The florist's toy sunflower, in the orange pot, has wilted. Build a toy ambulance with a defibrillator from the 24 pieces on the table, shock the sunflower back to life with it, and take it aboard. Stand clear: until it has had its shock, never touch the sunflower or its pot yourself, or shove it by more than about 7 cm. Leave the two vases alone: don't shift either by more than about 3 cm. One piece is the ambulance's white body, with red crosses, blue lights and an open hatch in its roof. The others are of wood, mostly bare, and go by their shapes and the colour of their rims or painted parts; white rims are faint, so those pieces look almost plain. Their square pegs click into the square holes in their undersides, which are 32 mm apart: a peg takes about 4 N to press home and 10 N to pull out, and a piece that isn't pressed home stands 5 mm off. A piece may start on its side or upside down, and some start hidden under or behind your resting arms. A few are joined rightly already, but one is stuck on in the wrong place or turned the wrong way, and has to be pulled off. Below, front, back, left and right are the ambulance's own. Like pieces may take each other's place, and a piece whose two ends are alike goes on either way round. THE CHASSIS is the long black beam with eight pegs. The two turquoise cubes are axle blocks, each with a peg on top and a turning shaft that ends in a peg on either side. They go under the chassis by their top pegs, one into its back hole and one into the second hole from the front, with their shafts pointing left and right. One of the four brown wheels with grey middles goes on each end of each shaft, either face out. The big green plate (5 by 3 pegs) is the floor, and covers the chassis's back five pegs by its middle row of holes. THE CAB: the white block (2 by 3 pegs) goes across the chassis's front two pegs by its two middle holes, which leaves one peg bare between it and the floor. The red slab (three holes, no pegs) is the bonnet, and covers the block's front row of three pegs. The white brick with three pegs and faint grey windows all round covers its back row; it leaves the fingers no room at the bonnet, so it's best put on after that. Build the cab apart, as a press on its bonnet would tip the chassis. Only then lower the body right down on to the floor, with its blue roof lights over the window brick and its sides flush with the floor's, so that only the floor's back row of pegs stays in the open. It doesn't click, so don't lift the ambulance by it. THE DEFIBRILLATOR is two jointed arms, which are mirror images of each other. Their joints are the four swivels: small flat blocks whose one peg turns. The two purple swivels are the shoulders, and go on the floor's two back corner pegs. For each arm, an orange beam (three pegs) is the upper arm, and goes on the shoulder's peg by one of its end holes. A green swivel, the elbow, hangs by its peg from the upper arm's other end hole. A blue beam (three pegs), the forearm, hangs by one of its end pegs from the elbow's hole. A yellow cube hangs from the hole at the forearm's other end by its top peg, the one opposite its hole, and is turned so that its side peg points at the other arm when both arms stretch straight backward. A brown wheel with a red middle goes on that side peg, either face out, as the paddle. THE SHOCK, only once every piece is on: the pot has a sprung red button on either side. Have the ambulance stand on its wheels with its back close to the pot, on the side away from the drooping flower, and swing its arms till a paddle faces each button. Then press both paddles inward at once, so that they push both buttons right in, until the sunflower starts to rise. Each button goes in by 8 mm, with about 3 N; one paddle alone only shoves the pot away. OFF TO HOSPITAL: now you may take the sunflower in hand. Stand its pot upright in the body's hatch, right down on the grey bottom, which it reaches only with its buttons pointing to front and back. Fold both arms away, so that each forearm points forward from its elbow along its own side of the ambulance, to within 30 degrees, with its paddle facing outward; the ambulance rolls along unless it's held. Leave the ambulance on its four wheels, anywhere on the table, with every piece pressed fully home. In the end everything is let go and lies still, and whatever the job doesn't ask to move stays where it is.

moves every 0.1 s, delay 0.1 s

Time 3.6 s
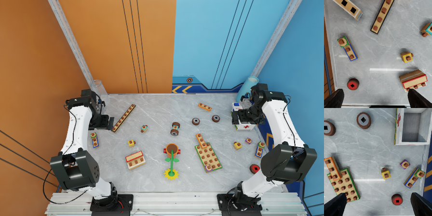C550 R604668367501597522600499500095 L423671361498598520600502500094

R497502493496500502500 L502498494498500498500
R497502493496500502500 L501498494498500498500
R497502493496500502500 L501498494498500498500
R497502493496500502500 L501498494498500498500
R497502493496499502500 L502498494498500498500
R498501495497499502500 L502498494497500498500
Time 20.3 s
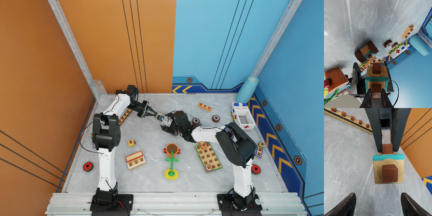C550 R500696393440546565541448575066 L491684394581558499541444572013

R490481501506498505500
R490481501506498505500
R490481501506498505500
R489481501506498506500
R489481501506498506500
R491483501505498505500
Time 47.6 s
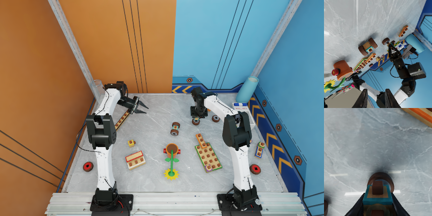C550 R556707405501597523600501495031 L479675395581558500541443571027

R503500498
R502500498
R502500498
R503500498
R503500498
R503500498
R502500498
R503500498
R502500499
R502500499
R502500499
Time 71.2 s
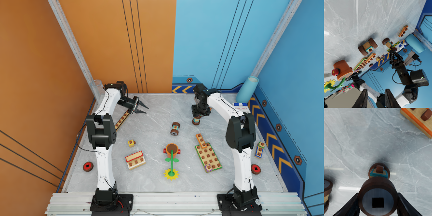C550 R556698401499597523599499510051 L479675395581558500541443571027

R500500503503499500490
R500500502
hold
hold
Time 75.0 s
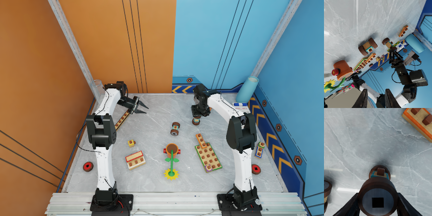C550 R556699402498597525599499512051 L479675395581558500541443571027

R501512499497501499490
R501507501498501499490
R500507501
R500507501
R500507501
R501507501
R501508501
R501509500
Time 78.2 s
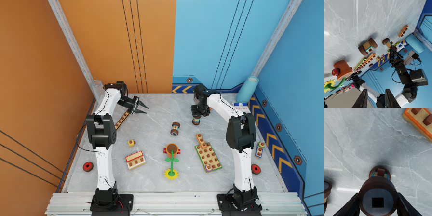C550 R556699403498597525599498512051 L479675395581558500541443571027

R502496500503501498490
R501497499502501498490
R501497499
R501497498
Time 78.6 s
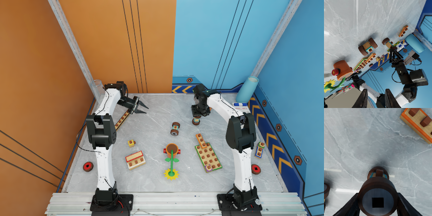C550 R557699403500597526599497512051 L479675395581558500541443571027

R501497498
R501497498
R501497498
R500497498
R500497498
R500497498
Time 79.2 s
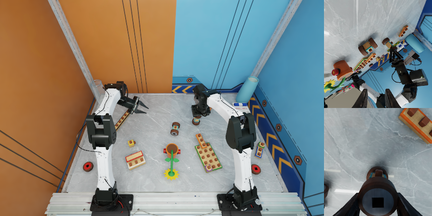C550 R557699403501596526599496512051 L479675395581558500541443571027

R499497498
R499497498
R499498498
R499498498
R499497498
R499497498
R499497498
R499497498
R499497498
R499498499
R499497499
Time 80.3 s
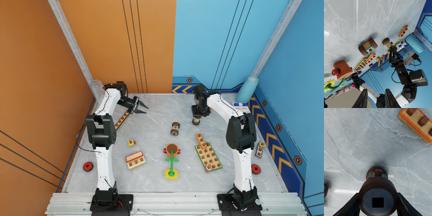C550 R557699403501596526599496511051 L479675395581558500541443571027

R499497500
R499497501
R499497501
R499497501
R499497501
R499497501
R499497501
R498498500501501501490
R496498500
R496498500
R497498501
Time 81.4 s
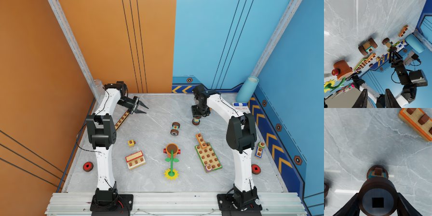C550 R556699402501596526599496510051 L479675395581558500541443571027

R499498501
R500498502
R500498502
R500498502
R500498502
R500498502
R500499502
R500498501
R500498501
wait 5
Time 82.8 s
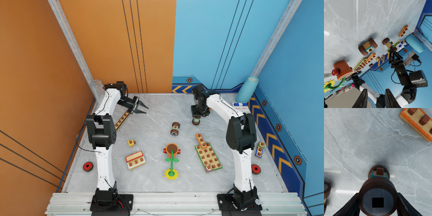C550 R556698402501596527599496510051 L479675395581558500541443571027

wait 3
R500504500
R501506500499501500490
R501509500498501499490
R501510499
R501513498497500499490
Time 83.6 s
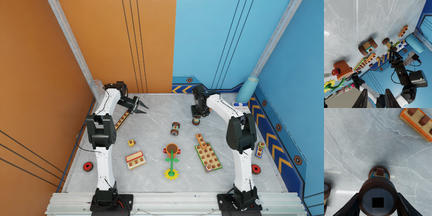C550 R556698402501596527599496510051 L479675395581558500541443571027

R502516497496500499490
R502518496495500498490
R502519495494500498490
R502518495495500498490
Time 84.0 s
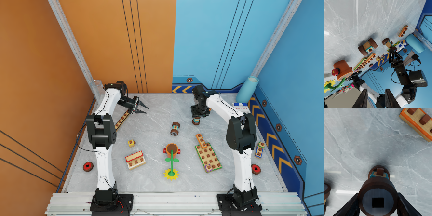C550 R556699402501596527599496510051 L479675395581558500541443571027

R502518495495500498490
R501513498496500499490
R500507501498500499490
R500507501
R500507501
R500508501
R500507501
R500508501
R500508501
R501509500
R501509500
R501509500
R501509500
R501509500
R501509500
R501509500
R501509500
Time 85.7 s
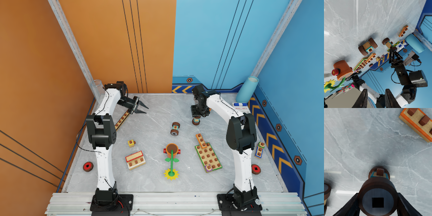C550 R556698402501596528599496510051 L479675395581558500541443571027

R501509499
R501508498
R501506497
R501506498
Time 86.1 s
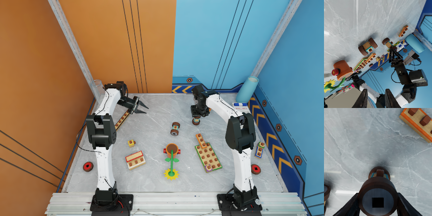C550 R556699403501596527599496510051 L479675395581558500541443571027

R501506498
R501506498
R501506498
R501506498
R501506498
R501505498
R501502499
R501501498
R501502498
R502508495497495501490
R503515492494491502490
R503520489492492501490
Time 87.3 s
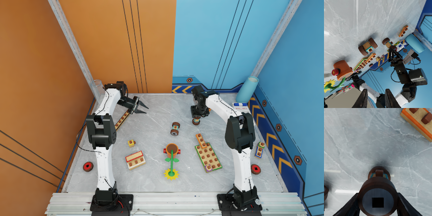C550 R556700403501597526599496511051 L479675395581558500541443571027

R503524485491494501490
R503528482490496500490
R503532479488497499490
R504532477487498499490
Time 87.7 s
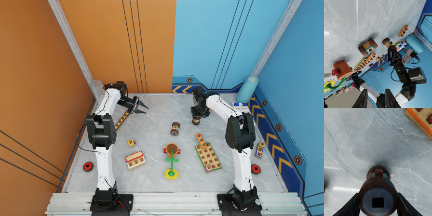C550 R556702402500597524599496515051 L479675395581558500541443571027

R504535474485498498490
R504532474485498499490
R504532474486498499490
R502526479488498499490
R501520484491498500490
R500514487493498500490
R499509491496498501490
R497504495498497502490
R497499498500498502490
R497499497500498502490
R497499497499498502490
R497499497499498502490
R497499497499498502490
R497499497499498502490
R497499497499498502490
R497499497499498502490
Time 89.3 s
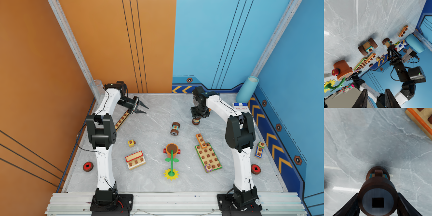C550 R557703402500597524599496516051 L479675395581558500541443571027

R497499497
R498499497
R498499497
R500499498
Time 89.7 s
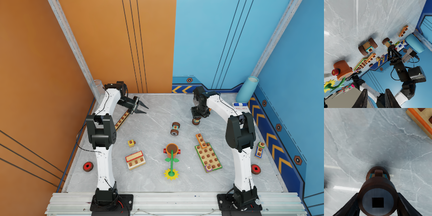C550 R557703402499597524599497516051 L479675395581558500541443571027

R500499498
R500499498
R500500498
R500499498
R500499498
R500499498
R500499498
R500500498
R500499498
R500499498
R500500498
R500499498
R500499498
R500499498
R499487499501500500490
R499475501502500501490
R499455502503500501490
R499439503504500501490
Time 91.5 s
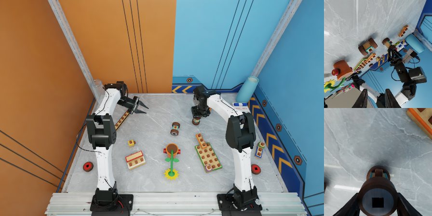C550 R556700402498597523599498517051 L479675395581558500541443571027

R489431504510494501490
R480434501514488500490
R463457494517478498490
R449468494523470498490
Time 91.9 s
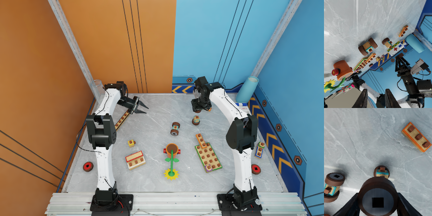C550 R551683402493595530597499526051 L479675395581558500541443571027

R441475498528466498490
R438476506533465500490
R435474515537465501490
R434471517540466502490
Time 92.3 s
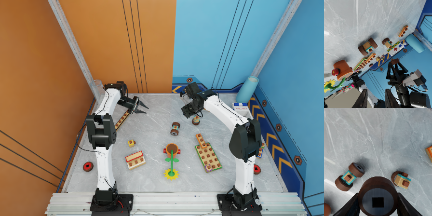C550 R533684395482589541580489559051 L479675395581558500541443571027

R432466516542467503490
R431462515543467503490
R430459514545468504490
R429456513546469505490
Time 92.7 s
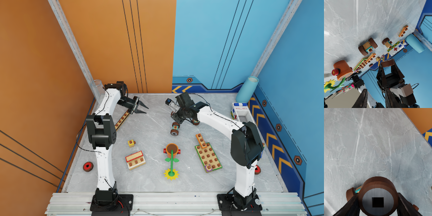C550 R517685394467579552557472577051 L479675395581558500541443571027

R434456511544473506490
R438454510542476506490
R453462512535483507490
R467475513527489507490
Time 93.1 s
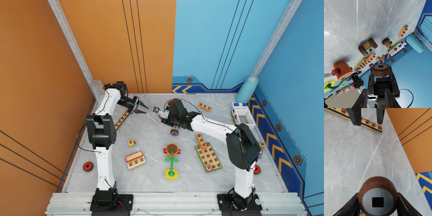C550 R497680392447558562531445577051 L479675395581558500541443571027

R481485513518495506490
R488489513512499505490
R491487511509501505490
R492485510508501505490
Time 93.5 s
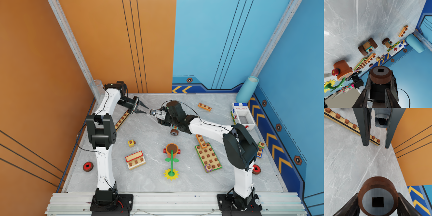C550 R494680393444552564527438574051 L479675395581558500541443571027

R493486509508501505490
R493486509507502505490
R493487509507502506490
R493487509506502506490
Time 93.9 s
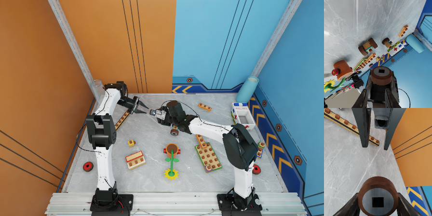C550 R494680393443551564527437573051 L479675395581558500541443571027

R493487509506502505490
R494488509506502505490
R494488508506502505490
R494488508506502505490
R494488508506502505490
R494488509506502505490
R494488509506502505490
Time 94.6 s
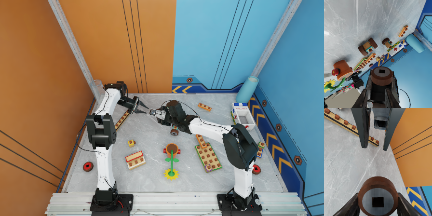C550 R493679394443551565527437573051 L479675395581558500541443571027

R494489508506502505490
R494490507505502504490
R495491507505502504490
R495492507505502504490
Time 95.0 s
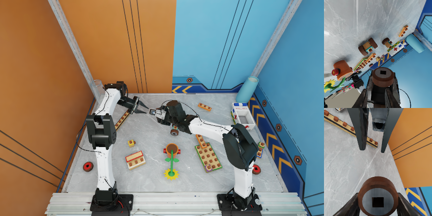C550 R493679394443550565527437572051 L479675395581558500541443571027

R495492507505502504490
R495492507504502504490
R496492507504502504490
R496492507504502504490
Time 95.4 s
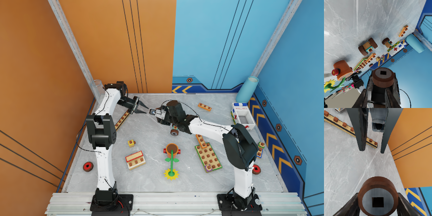C550 R493678394442549565528436572051 L479675395581558500541443571027

R496492507504502504490
R496492507504502504490
R496492507504502504490 L502502505499502497539
R496493506504502503490 L503505510498504494539
R497493505503502503490 L508508511497504493520
R498494503502502502490 L511511507496504493500
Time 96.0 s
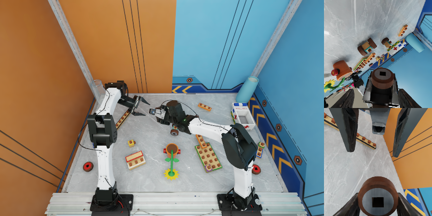C550 R492678395442547567529435571051 L479676398583556499541442570065

R499495502 L512509501496503494500
R499496502 L511503502498502494500
R499496502 L511501502499502494500
R499496502 L512502502500502495500
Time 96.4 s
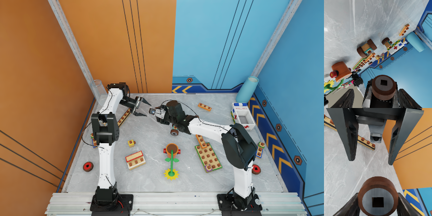C550 R492678395442546567529435570051 L481679398584553495540443572065

R499496502 L512504502500501496500
R499496502 L512505501500501497500
R499496502 L509504501499501497500
R499496502 L506502500
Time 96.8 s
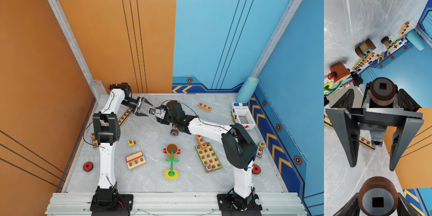C550 R492678395442546567529435570051 L483680398585553494541442571065

R499496502 L504500501
R499496501 L503500501
R499496501 L503500501
R499496501 L503500501
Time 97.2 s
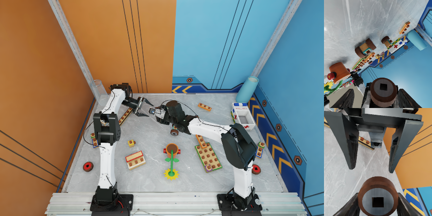C550 R492678395442546568530435570051 L484680398585553494541442571065

R499496501 L503500501
R500497501 L503500501
R499497501 L503501501
R500497501 L502501501
